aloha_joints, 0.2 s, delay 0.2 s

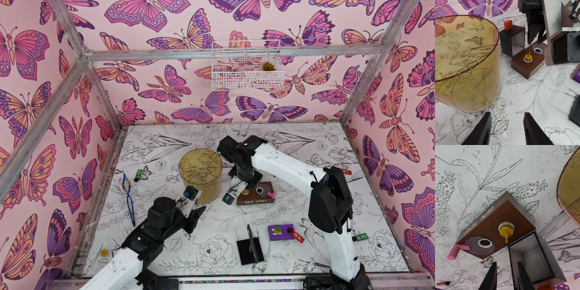R joints 44 122 109 -74 10 -98, 326 -30 121, 16 -8 -98, 61 79 3, 21. L joints -29 44 16 -1 11 6, 234 138 142, 66 -58 -47, -66 -75 0, 36. Camera -117 66 887, 64 0 -77, -2 -100 -2
[-0.506, 0.772, 0.286, -0.018, 0.184, 0.109, 0.39, 0.762, 2.131, 1.902, -1.283, 0.182, -1.713, 0.22]

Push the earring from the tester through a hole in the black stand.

[-0.506, 0.772, 0.286, -0.018, 0.184, 0.109, 0.40, 0.777, 2.169, 1.929, -1.316, 0.224, -1.701, 0.24]
